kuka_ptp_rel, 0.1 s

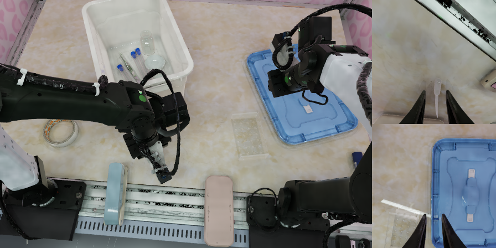R joints 2 80 52 -38 -7 -16, 314 -272 106, 39 13 -91, 33 -94 0, 26. L joints -62 99 57 -48 -1 86, 134 50 31, 1 -1 -100, -52 85 -1, 34. Camera -100 -60 700, 43 3 -90, 8 -100 0

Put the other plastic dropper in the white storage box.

R: GRIP(25.9)
L: PTP_REL {A1 0.08, A2 0.31, A3 -0.55, A4 0.28, A5 0.02, A6 0.14}
L: GRIP(34.3)
